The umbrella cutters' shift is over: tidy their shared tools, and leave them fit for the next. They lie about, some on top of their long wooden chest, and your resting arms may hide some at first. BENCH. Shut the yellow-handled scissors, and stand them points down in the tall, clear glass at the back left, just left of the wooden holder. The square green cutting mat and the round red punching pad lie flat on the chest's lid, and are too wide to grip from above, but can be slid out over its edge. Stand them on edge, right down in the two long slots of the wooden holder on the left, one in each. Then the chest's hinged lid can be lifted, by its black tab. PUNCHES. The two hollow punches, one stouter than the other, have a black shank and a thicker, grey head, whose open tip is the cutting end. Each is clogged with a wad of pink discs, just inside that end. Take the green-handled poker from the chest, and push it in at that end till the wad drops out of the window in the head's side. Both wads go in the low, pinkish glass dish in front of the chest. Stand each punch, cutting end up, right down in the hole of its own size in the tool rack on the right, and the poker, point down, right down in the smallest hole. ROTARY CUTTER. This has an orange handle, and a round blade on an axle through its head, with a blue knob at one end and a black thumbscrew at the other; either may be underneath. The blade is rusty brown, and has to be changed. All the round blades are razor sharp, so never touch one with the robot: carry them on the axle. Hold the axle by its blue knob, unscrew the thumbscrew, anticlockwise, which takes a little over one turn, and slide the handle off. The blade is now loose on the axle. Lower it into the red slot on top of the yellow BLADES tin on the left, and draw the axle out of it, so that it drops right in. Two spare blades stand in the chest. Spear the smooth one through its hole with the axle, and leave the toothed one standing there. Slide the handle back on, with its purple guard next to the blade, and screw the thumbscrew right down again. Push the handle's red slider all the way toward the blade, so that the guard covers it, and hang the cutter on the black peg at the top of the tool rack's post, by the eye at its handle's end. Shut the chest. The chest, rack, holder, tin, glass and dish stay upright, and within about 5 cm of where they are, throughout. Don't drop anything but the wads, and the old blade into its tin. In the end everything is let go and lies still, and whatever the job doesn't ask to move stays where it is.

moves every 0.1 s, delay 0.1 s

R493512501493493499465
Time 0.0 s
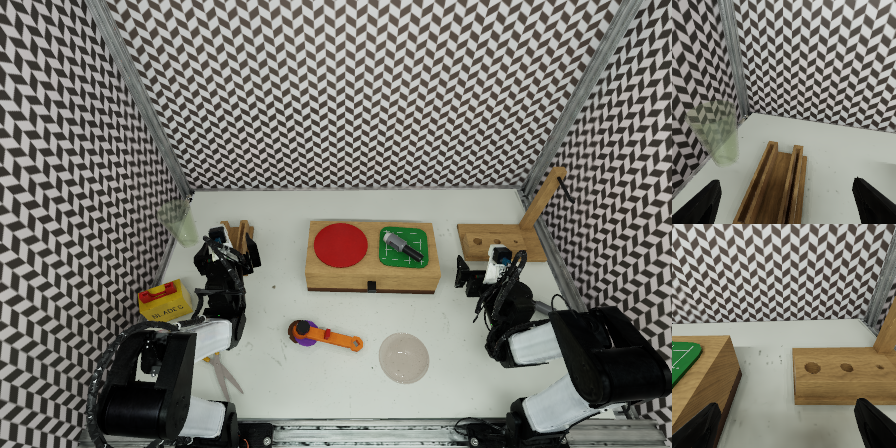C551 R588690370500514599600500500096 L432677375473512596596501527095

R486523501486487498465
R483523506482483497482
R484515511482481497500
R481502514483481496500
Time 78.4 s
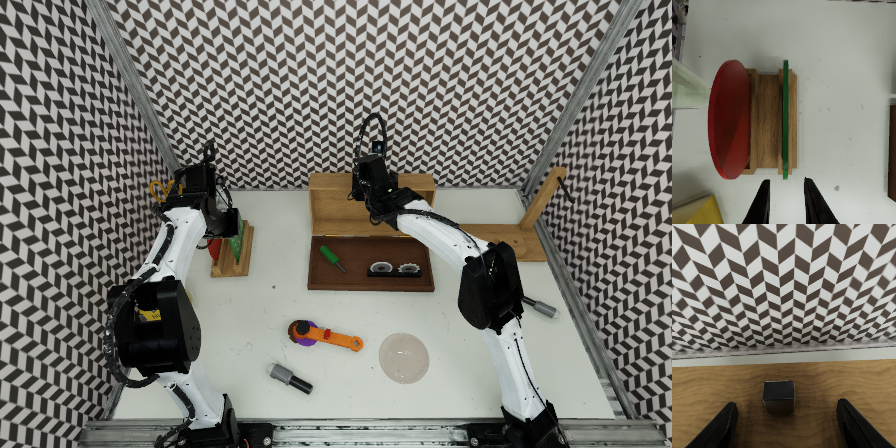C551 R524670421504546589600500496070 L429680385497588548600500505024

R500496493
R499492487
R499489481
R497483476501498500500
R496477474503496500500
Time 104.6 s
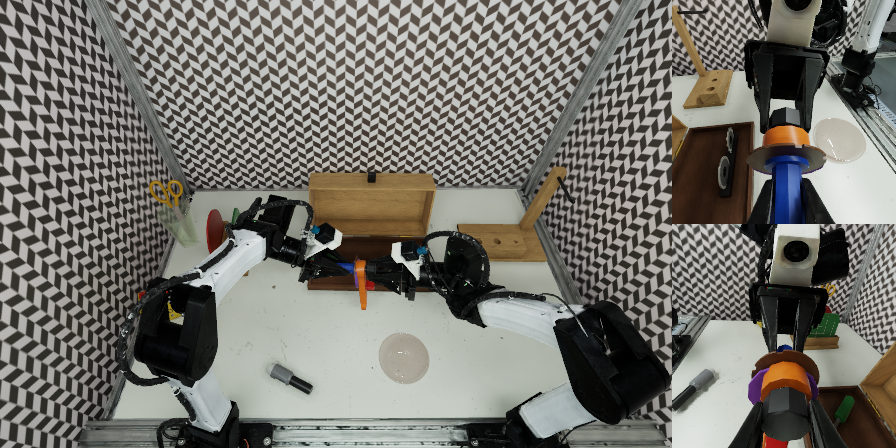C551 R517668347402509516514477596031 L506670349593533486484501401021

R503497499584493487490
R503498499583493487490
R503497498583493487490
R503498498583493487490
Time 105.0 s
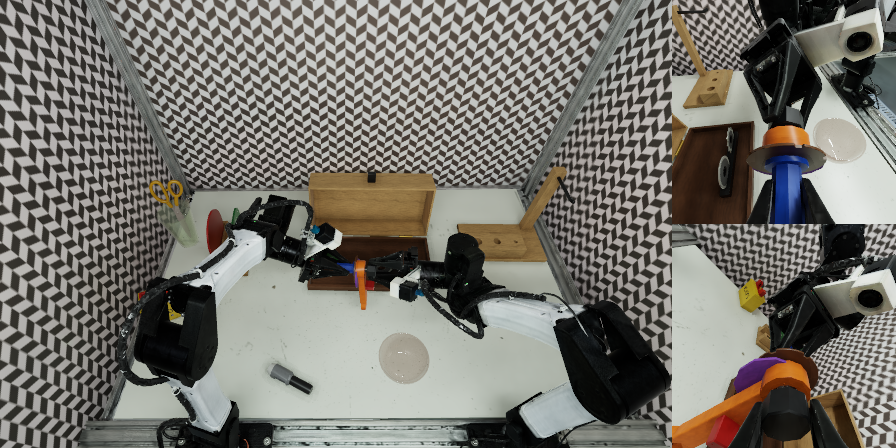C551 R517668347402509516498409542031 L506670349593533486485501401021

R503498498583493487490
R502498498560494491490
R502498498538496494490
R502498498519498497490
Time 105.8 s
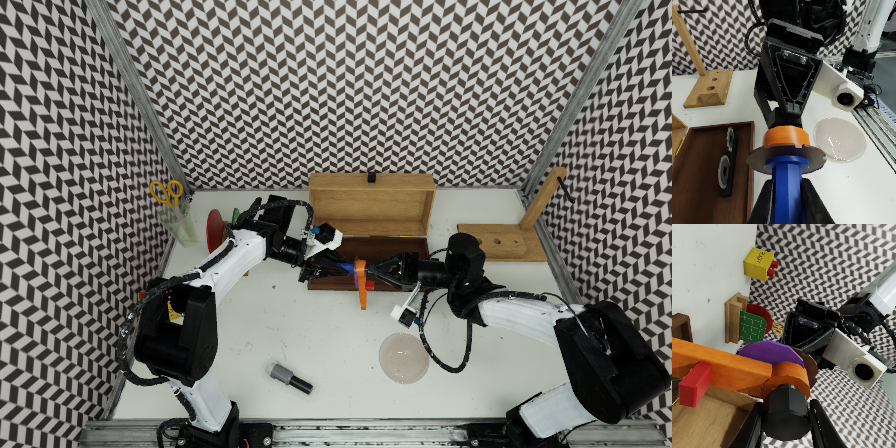C551 R517668347402509516486405471031 L506670349593533486485501401021

R502498498
R501498498
R501499498
hold
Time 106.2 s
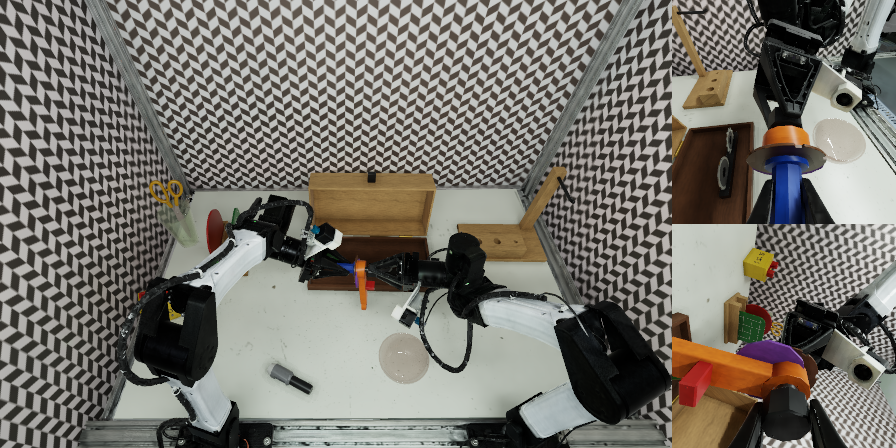C551 R517667347402509515487406470031 L506670348593533485484501401021

hold
hold
hold
R500500500499501500514
R500500500500501500514
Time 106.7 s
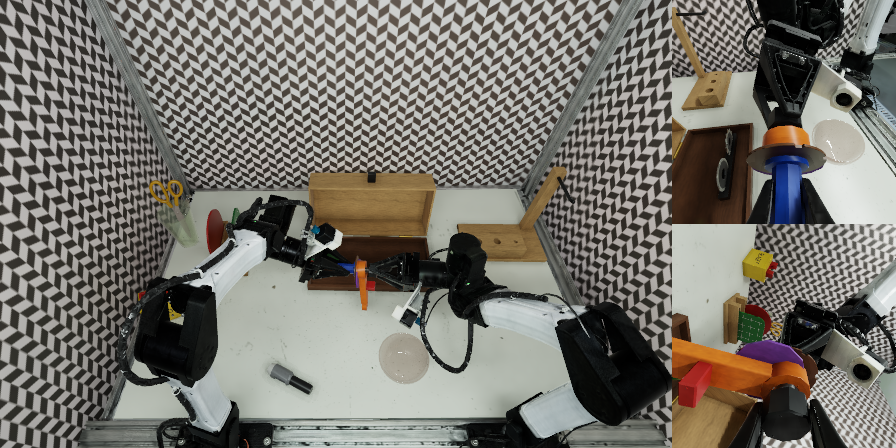C551 R518667347402509515487405470031 L506670348593533485484501401021

R500500500500501500513
R500503500 L498501503
R500505500 L496501504
R500506500 L497501504
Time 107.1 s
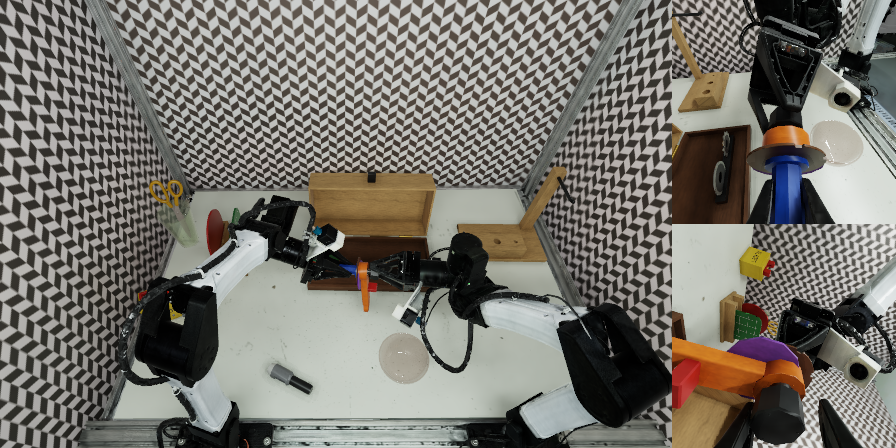C551 R518666347402508516488406469044 L507670347593533484483501402021

R499504500475502503500 L498501503
R499503500453503506500 L498501503
R499503500434504510500 L498501503
R499503500425505511500 L498501502
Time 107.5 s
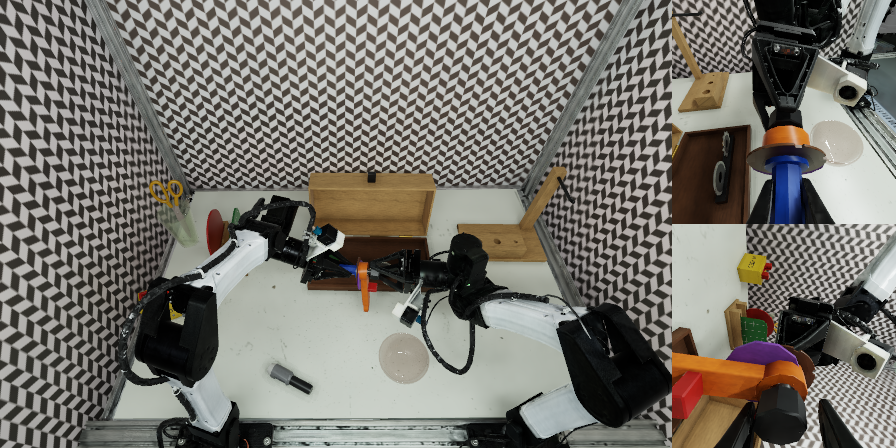C551 R518666347402508516491401492044 L507670347593533484483501402021

R499502500420506512500 L499501502
R499502500418506513500 L499500502
R499502500416506513500
R499502500416506513500
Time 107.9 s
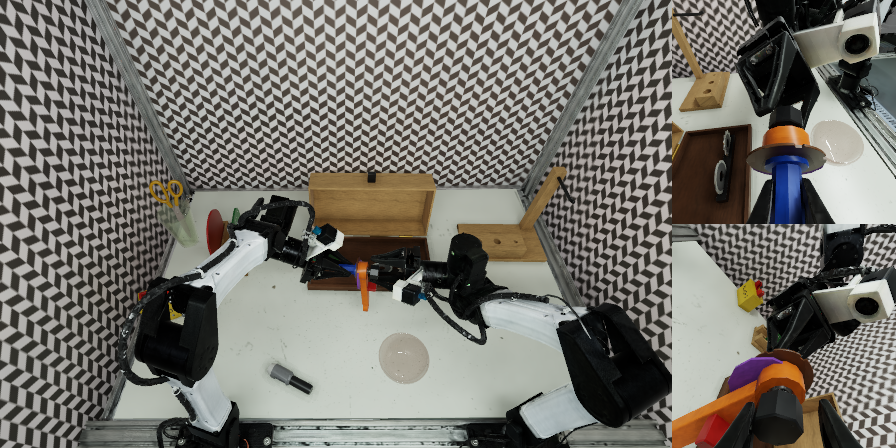C551 R518667347402508516505428569044 L507670348593533484483501401021

R499502500416506513500
R499502500416506513500
R499502500415506513500
R499502500415506513500
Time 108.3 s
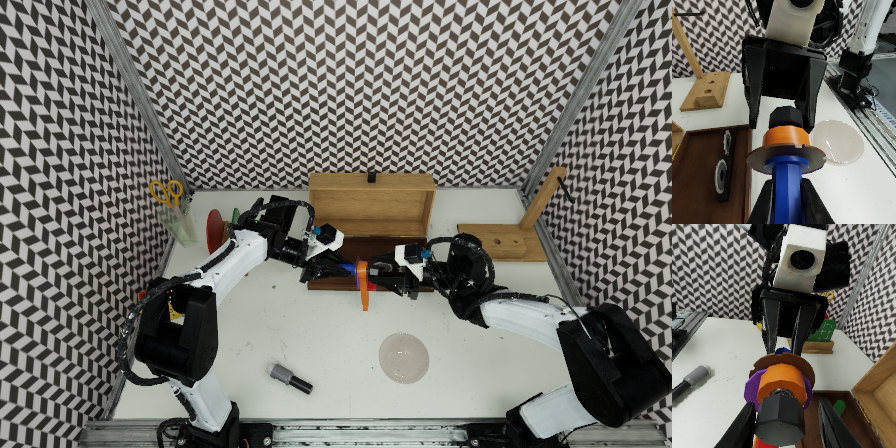C551 R518667347402508516516499599044 L507670348593533484483501401021

R499502500416506513500
R499502500416506513500
R499501500416506513500
R499501500416506513500
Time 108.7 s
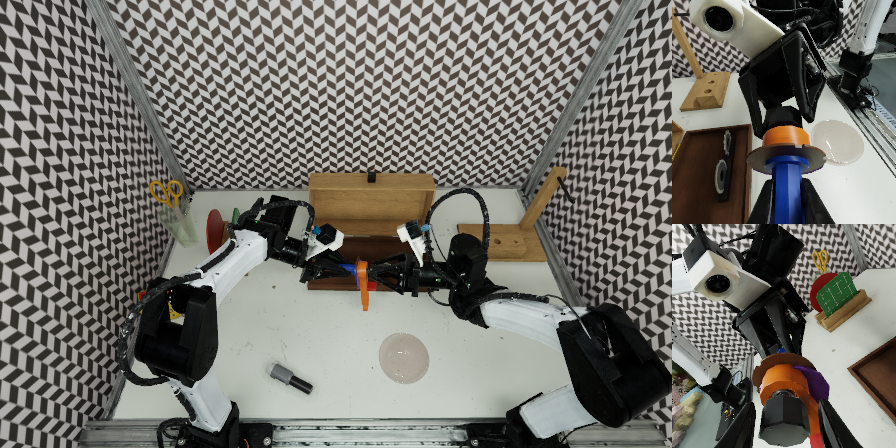C551 R518667347402508516517565574044 L507670348593533484483501401021

R499501500417506513500
R499500500418506513500
R499500500418506513500
R499500500418506513500
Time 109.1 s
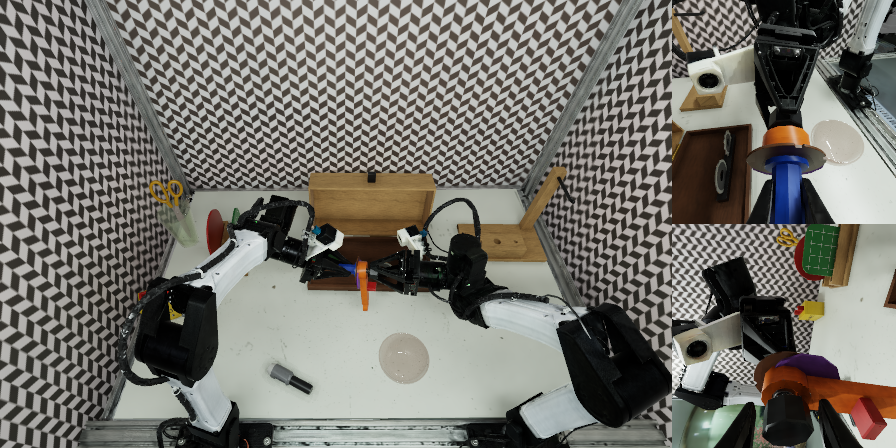C551 R518667347402509516509600502044 L507670348593533484483501401021

R499500501441505510500
R499500501463503506500
R499500501482501503500
R499499500492500501500
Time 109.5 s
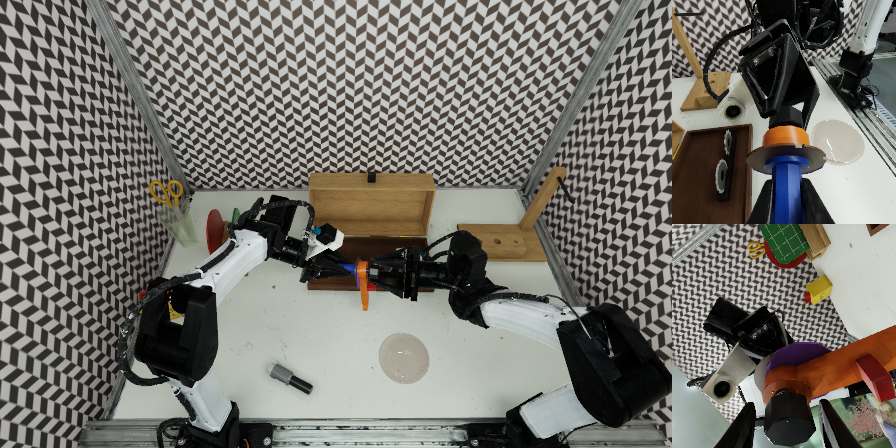C551 R518667347402509516499585448044 L507670348593533485483501401021

R499499500497500501500
hold
hold
hold
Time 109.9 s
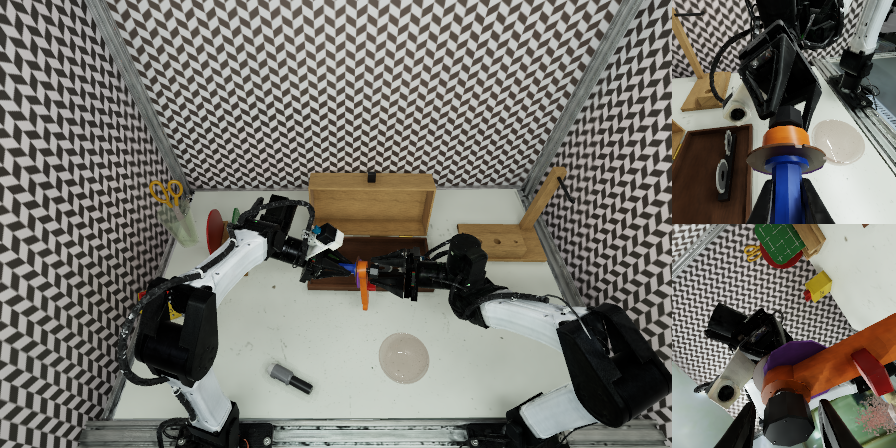C551 R518667347402509516498582442044 L507670348593533485483501401021

R499499500502500500460
R499499501502500500460
R499499500502500500470
R499499500502500500470
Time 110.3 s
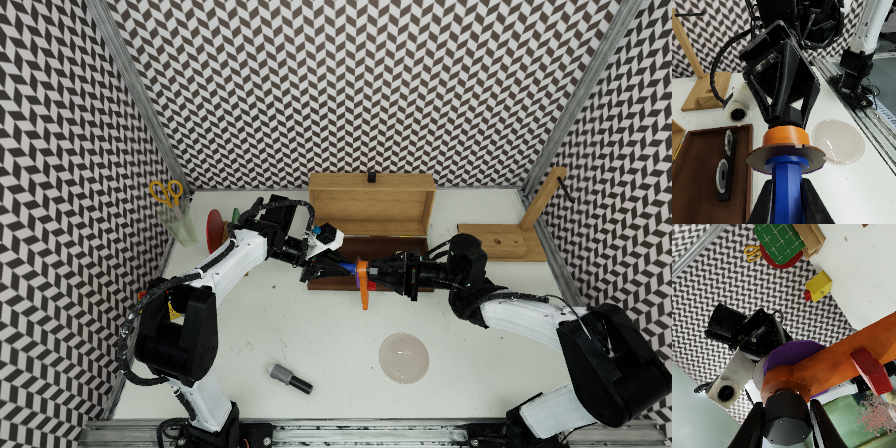C551 R518667347402509516498582442032 L507669348593533485483501401021

R499499500502499500470
R500499500525498496490
R500499500547496493490
R500499500565495490490
R501499500574494488490
